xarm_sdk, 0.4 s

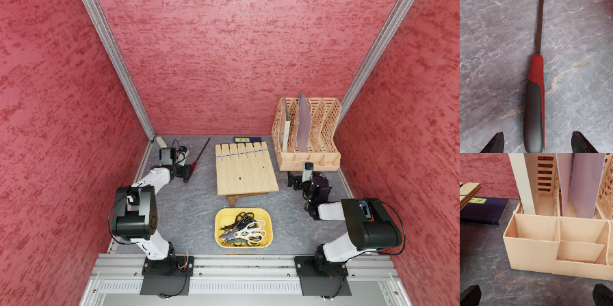R 389 -279 112, 95 11 -29, 12 -99 2, 92. L 419 290 91, 60 -17 -78, -25 -97 1, 59. Camera -121 62 885, 63 0 -77, 0 -100 0
right.set_servo_cartesian([389.0, -278.6, 111.7, 175.2, -73.4, 11.5])
right.set_gripper_position(846)
left.set_servo_cartesian([418.7, 289.6, 91.3, 178.9, -38.4, -13.9])
left.set_gripper_position(542)

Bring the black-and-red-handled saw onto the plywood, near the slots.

left.set_servo_cartesian([413.8, 288.7, 84.1, 179.5, -34.0, -16.0])
left.set_gripper_position(537)
